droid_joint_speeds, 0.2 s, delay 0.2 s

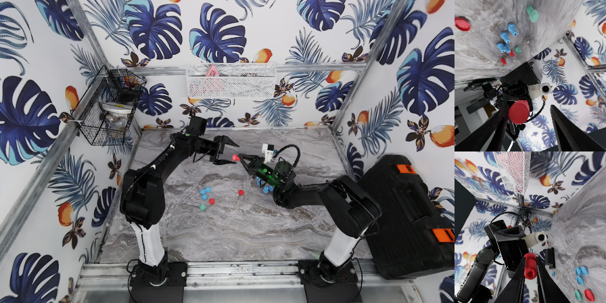R joints 32 101 40 66 -20 79, 374 -7 222, 62 78 8, 22 -7 -97, 17. L joints -20 109 91 -35 57 -98, 385 20 233, 4 -90 -44, 83 -21 51, 66. Camera -130 45 881, 63 0 -77, -1 -100 -2

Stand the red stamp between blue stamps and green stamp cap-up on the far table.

[-0.01, 0.02, 0.00, 0.02, -0.02, 0.01, 0.90, 0.00, 0.00, 0.00, 0.00, 0.00, 0.00, 0.29]
